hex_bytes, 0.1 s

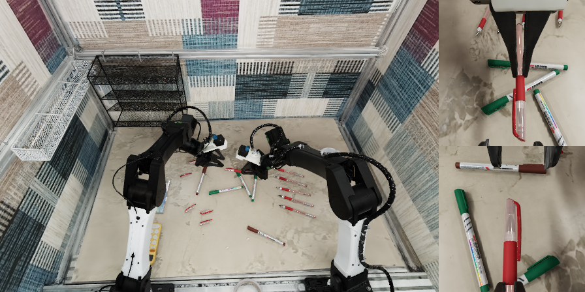R 88 799 520, -73 68 9, 15 2 99, 8. L -7 765 544, 81 58 -12, -14 0 -99, 31. Camera 880, -1 78 63, 100 1 0

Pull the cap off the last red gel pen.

7F67FD801800800800FFF8017FC7FE800800800AA1
